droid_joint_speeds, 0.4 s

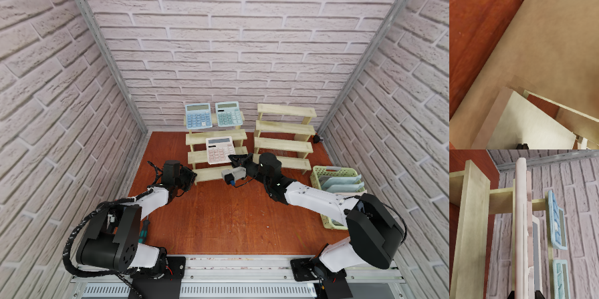R joints 35 93 54 29 -10 -83, 365 32 228, 63 75 -18, 25 3 97, 12. L joints -8 86 36 9 18 -73, 372 202 76, 66 -40 -63, 52 -36 77, 0. Camera -48 60 799, 63 0 -78, 0 -100 1

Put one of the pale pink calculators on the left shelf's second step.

[-0.06, 0.22, 0.14, 0.12, -0.09, -0.05, 1.00, 0.00, 0.00, 0.00, 0.00, 0.00, 0.00, 1.00]
